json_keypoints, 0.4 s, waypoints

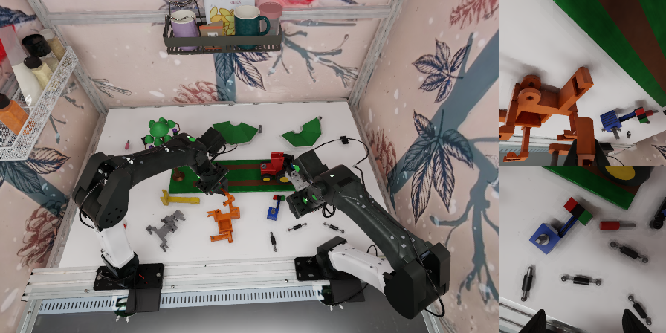R 164 -225 132, 23 12 -97, 42 -91 -1, 63. L 239 14 96, -14 -40 -91, 69 -70 20, 12. Camera -193 -48 893, 55 -3 -83, -4 -100 0
{"right": {"points": [136.3, -239.3, 247.8, 146.1, -187.7, 132.2, 180.9, -263.2, 131.3]}, "left": {"points": [255.8, 61.6, 205.0, 250.2, 2.6, 99.5, 228.4, 24.6, 93.1]}}

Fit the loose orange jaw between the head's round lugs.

{"right": {"points": [136.4, -239.3, 247.9, 146.1, -187.5, 132.3, 181.0, -263.3, 131.4]}, "left": {"points": [298.8, 62.2, 159.2, 277.9, 36.3, 43.5, 267.6, 53.5, 43.2]}}
